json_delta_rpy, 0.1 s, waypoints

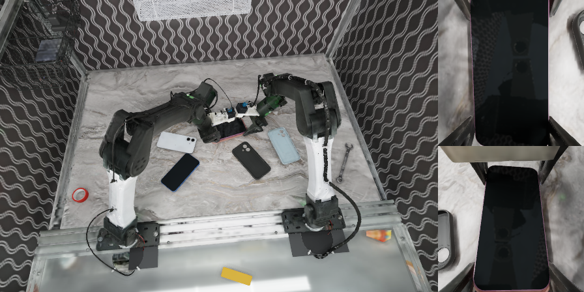R 381 -114 15, -20 72 -66, 97 26 -1, 75. L 352 -2 30, 10 -34 -94, -97 -24 -1, 71. Camera -127 4 848, 46 -2 -89, -8 -100 -2

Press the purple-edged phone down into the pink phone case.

{"right": {"position": {"x": 0.3, "y": 0.1, "z": 0.7}, "rotation": {"roll": 0.3, "pitch": -0.5, "yaw": 0.0}, "grip": 0.38}, "left": {"position": {"x": 1.9, "y": -2.4, "z": 3.9}, "rotation": {"roll": -0.8, "pitch": -0.6, "yaw": 0.0}, "grip": 0.73}}
